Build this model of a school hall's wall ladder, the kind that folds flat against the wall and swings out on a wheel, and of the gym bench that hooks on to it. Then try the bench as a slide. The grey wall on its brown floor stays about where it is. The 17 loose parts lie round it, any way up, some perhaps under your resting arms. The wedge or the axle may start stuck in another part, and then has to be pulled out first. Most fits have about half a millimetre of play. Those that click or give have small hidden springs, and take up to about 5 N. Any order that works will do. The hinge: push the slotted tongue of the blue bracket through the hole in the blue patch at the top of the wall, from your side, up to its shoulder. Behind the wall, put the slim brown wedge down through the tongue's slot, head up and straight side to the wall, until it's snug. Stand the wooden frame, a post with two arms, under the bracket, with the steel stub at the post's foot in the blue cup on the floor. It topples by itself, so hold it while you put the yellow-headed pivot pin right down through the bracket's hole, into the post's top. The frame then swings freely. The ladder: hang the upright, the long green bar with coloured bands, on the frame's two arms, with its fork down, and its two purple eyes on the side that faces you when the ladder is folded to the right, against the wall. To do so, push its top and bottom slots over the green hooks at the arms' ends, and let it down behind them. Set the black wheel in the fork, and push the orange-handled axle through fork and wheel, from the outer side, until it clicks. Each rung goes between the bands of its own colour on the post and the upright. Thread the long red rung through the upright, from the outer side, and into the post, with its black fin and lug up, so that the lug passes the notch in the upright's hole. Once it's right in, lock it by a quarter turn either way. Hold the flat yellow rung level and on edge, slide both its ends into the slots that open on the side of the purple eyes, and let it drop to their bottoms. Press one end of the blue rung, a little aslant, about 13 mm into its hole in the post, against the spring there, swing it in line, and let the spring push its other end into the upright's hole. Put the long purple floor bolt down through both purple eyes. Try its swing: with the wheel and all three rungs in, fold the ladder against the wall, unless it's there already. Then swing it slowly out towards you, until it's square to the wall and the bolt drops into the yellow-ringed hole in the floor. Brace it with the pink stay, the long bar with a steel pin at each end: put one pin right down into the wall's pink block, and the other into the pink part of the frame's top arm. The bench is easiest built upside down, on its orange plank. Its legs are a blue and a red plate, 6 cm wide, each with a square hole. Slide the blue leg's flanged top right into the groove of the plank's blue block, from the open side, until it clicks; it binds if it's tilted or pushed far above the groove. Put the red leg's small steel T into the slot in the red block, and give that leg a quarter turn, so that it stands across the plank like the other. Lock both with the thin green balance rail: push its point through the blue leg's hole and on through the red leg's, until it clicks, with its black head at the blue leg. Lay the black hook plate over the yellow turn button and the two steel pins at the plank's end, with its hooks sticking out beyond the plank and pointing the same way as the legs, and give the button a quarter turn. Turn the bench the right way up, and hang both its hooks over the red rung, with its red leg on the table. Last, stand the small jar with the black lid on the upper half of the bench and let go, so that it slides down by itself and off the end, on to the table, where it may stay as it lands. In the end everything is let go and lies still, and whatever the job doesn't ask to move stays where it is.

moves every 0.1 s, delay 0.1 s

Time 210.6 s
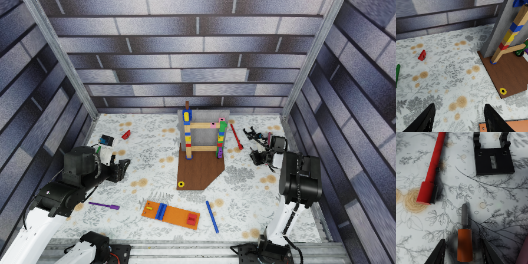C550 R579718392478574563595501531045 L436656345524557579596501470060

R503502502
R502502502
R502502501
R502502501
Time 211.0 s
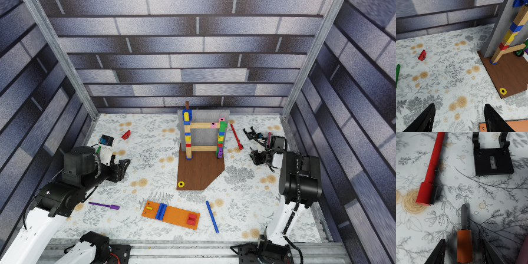C550 R579718392479574564595501531045 L436656345524557579596501470060

R502502501
R503502501
R502502501
R502502501
R502502501
R502502501
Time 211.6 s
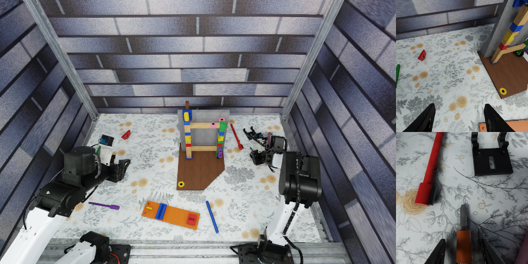C550 R579718392480574564595500530045 L436656345524557579596501470060

R502502501
R502502500
R502502500
hold
R501502500
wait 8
R500501499
R500501499
hold
R500501499
R500502498
R500501499
R500501498
R500501498
hold
R500502498
R500501499
R500501498
R500501499
hold
R500501498
R500501499
hold
hold
R500501499
R500501498
hold
hold
R500502498
R500501499
R500501499500499500460
R500501499500499500460
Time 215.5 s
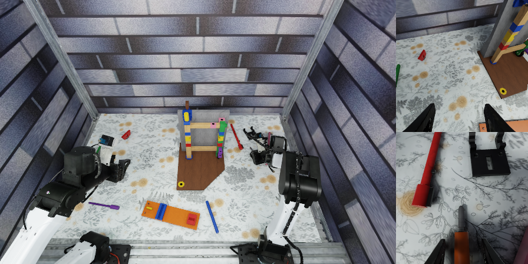C550 R579718393480574564596500529024 L436656345524557579596501470060

R500502498500500500476
R500501498500500500486
R500501498500500500486
R500502498500499500486
R500501498
R500501498
R500501498
R500502498
R500501498
R500501498
R500501498
R500501498
R500501498
R500501498
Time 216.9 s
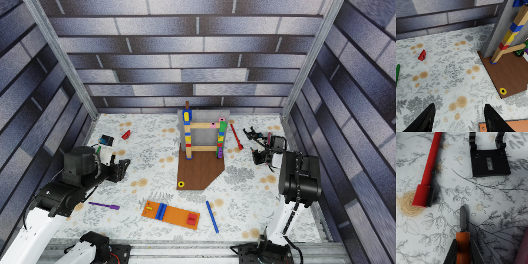C550 R580718393481574564596500529015 L436656345524557579596501470060

R499501498
R499501498
R499501498
R499502498
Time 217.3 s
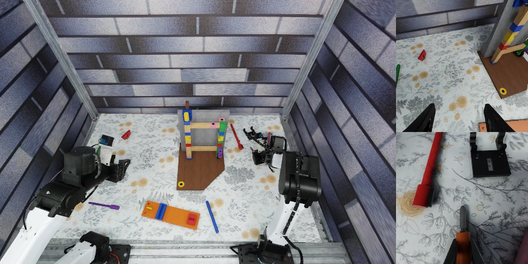C550 R579718393481574565595499530015 L436656345524557579596501470060

R498502498
R498501498
R498502498
R499502498
R499501498
R499501498
R498501498
R498502498
R498501498
R499502498
R499502498
R496496497497500502490
R494491495496501502490
R489480497497496501490
R485468499500491499490
R475460502506479495490
R468453506512469492490
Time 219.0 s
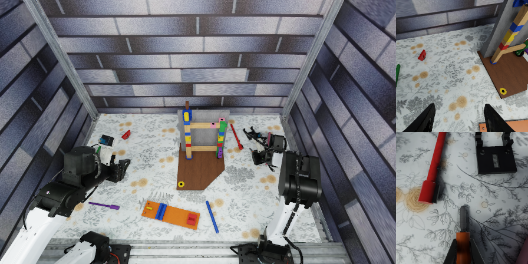C550 R577717391478577560593499536015 L436656345524557579596501470060

R462454506519459490490
R460458504524452488490
R459467499528449488490
R460472498531447488490
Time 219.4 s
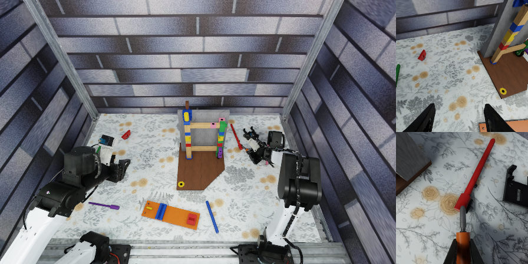C550 R568711391462572558571483568015 L436656345524557579596501470060

R462478498533450489490
R464485497534452490490
R467493496532458492490
R470500494529462493490
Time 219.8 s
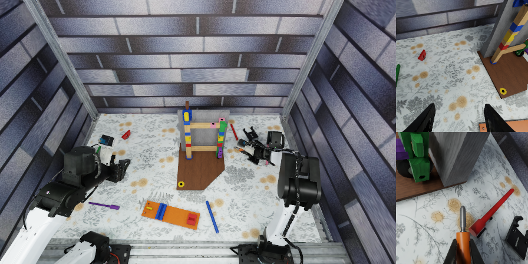C550 R559709390444561555532455583015 L436656345524557579596501470060

R474501494526468495490
R476499496525473496490
R479498497521479498490
R480498497517483499490
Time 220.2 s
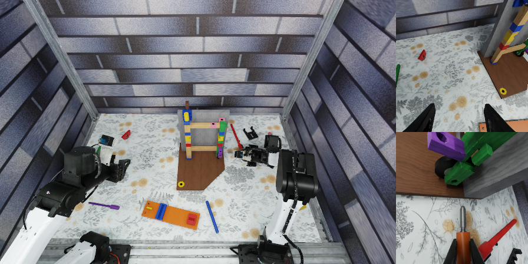C550 R554713388434555550507437578015 L436656345524557579596501470060

R484495499512488501490
R486494499508491502490
R489493499505494503490
R490494499503495503490
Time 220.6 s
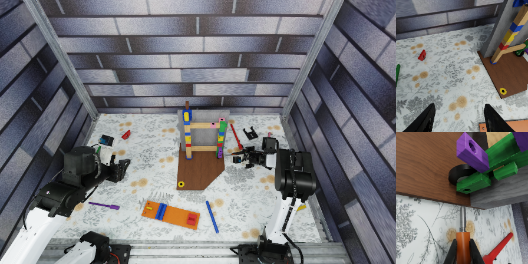C550 R551714388431553549499431572015 L436656345524557579596501470060

R491494498502496503490
R491494498502497504490
R492494498501497504490
R493494498501497504490
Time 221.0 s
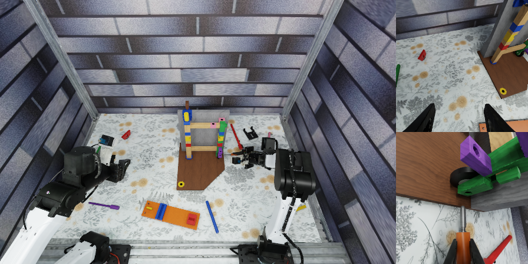C550 R551714387430552549498430571015 L436656345524557579596501470060

R493493499501497504490
R493493500501497504490
R493493500501497504490
R493493499501498503490
R494492500501498503490
R494492500501498503490
R494492500501498503490
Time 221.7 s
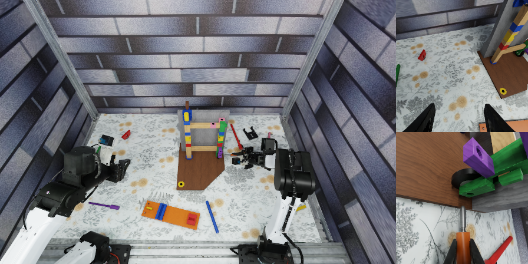C550 R550714387430552549498430571015 L436656345524557579596501470060

R494492500501498503490
R494492500501498503490
R494492500500498503490
R494492500500498503490
R495492500500498503490
R496492500500498503490
R496492500500498503490
R496493500500498503490
R496493500500498503490
R496493500500499503490
R497493500500499503490
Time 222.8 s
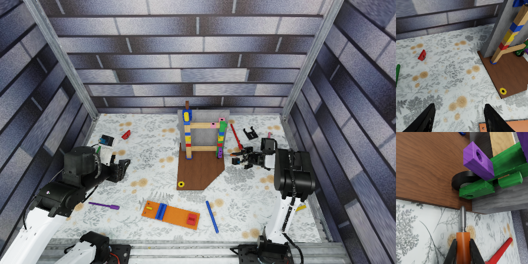C550 R550714387429551549498430571015 L436656345524557579596501470060

R497493500500499503490
R497493500500499503490
R497493500500499503490
R497493500500499503490
R497494501
R498494501
R499495501
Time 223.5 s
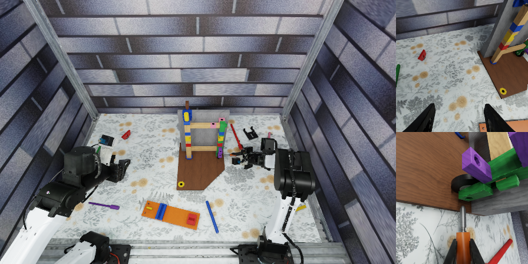C550 R549714387428550548499430571015 L436656345524557579596501470060

R499496502
R499496502
R500496502
R500496502
R500496502
R500496502
R500496502
R500496502
R500496502
R500496502
R500497501
R500498500
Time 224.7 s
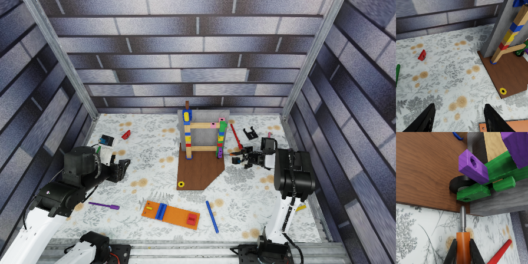C550 R549713387428550548499430571015 L436656345524557579596501470060

hold
hold
hold
hold
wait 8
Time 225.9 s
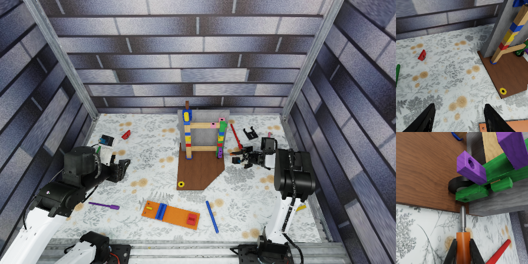C550 R549713387428549548499430571015 L436656345524557579596501470060

hold
R497498501501498502490
R494496502502496504490
R494496502502496503490
R495498503501497502490
R496502502
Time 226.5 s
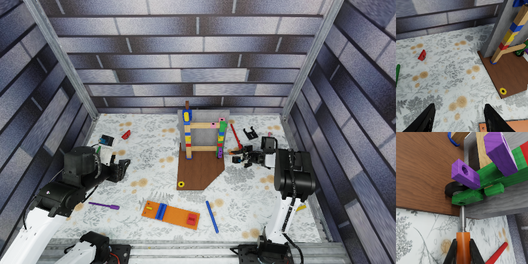C550 R548710388425546547499428570015 L436656345524557579596501470060

R496505501
R497506500
R498506500
R499506500
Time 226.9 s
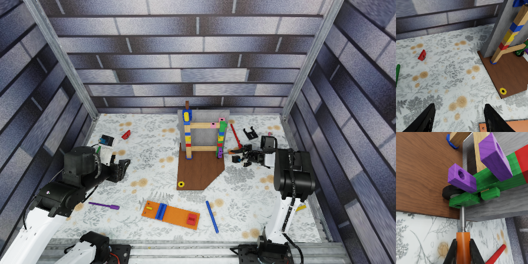C550 R547710388425546547499428569015 L436656345524557579596501470060

R499506500
R499506500
R499507500
R499506500
R499506500
R500506500
R500506500
R500506500
R500506500
R500506500
R500506500
R500505500
R500503500
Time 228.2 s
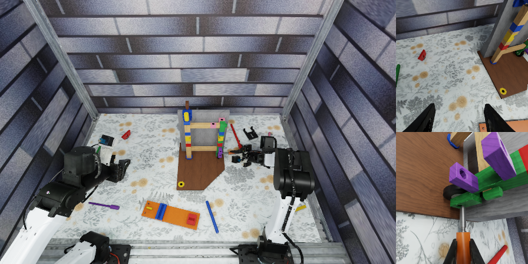C550 R547711388424546546499429570015 L436656345524557579596501470060

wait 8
R500501500
R500502501
R500503501
R500502501
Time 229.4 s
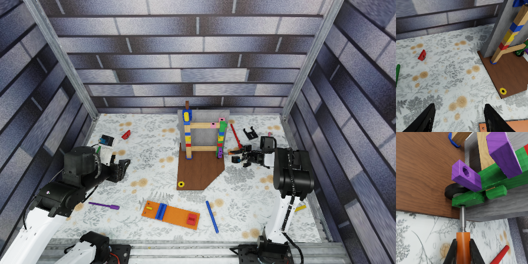C550 R547712388424547546499429570015 L436656345524557579596501470060

R500501501
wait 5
R499499501501499501490
R498498501501498502490
R496498500501497502490
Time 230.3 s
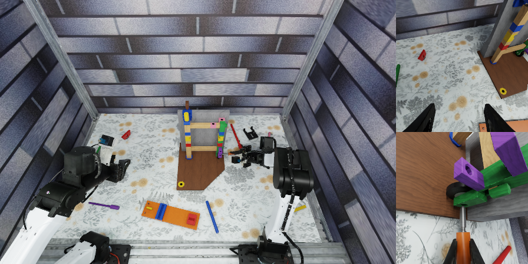C550 R547712388424546545499429571015 L436656345524557579596501470060

R495498499501498502490
R494498498
R494499498
R494499498
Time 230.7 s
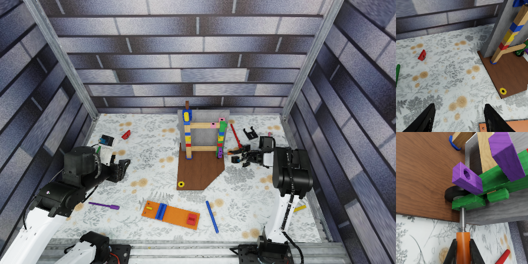C550 R545712388422545544498428569016 L436656345524557579596501470060

R494500497
R493500497499499501490
R492500497
R491499497
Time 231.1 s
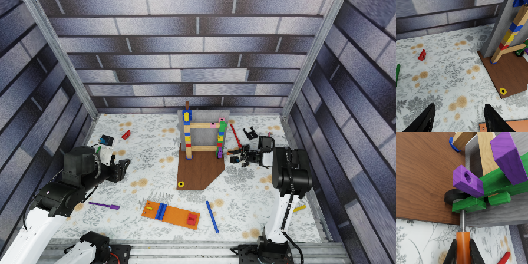C550 R544712388422545543497428569015 L436656345524557579596501470060

R492499497
R494500498
R495500498
R495501497
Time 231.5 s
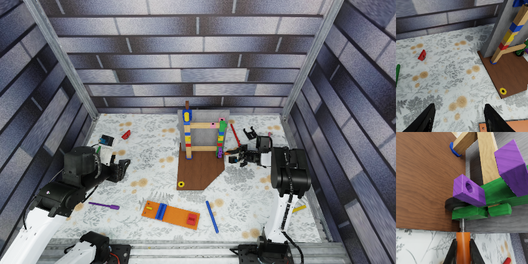C550 R542711388421544543497428569015 L436656345524557579596501470060

R494501497
R493501497
R494501498
R495501498
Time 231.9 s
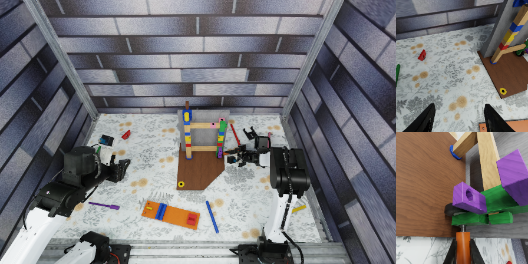C550 R540712388421544542497428569016 L436656345524557579596501470060

R495501498
R496501498
R496501497
R496501497
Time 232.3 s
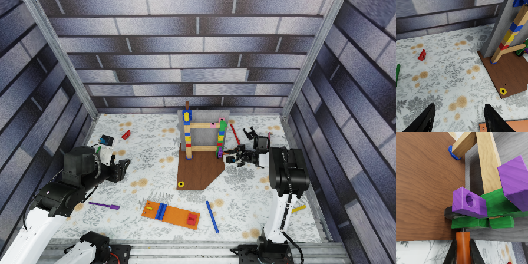C550 R539712388421544543498428569015 L436656345524557579596501470060

R496501497
R496501497
R497501497
R500501498
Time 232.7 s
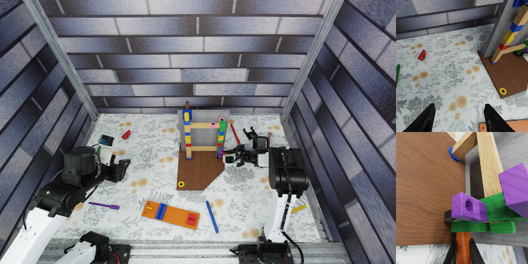C550 R538712388421544543497428569016 L436656345524557579596501470060

R500501497
R500501497
R500501497
R500501497
R500501497
R500501497
R500501497
R499501498
R499499499
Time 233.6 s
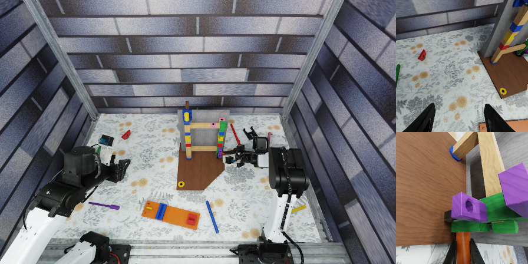C550 R538712388421544543498428570016 L436656345524557579596501470060

hold
hold
hold
hold
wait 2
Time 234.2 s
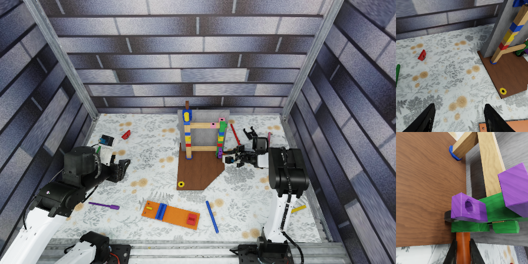C550 R538712388422544543498429570016 L436656345524557579596501470060

hold
hold
hold
hold
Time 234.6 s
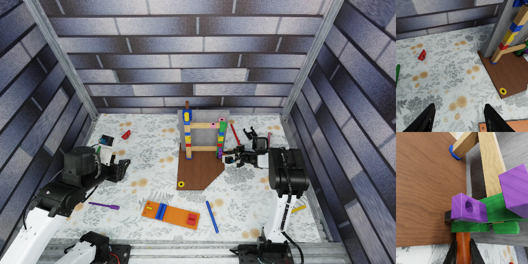C550 R538712388422545544498429570016 L436656345524557579596501470060

R500499499500500500514
R501500500500500500511
R501500500500500500509
R503500501
R504500501
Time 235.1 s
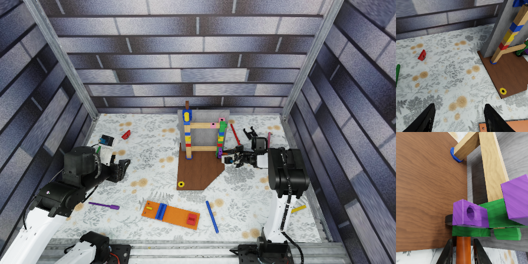C550 R537712387422545543497429570026 L436656345524557579596501470060

R504500501
R507496495500500501500
R510492488499499501500
R518488483494503501500
R523486481491506502500
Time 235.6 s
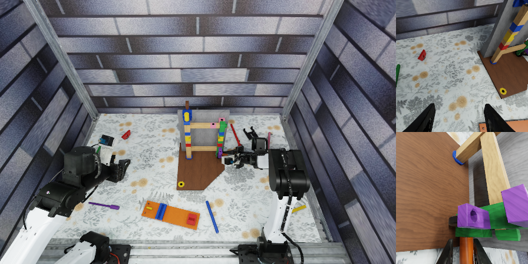C550 R538710384421546542497430571026 L436656345524557579596501470060

R530490481482514503500
R532495480474520504500
R536500479466527505500
R540504479461533505500
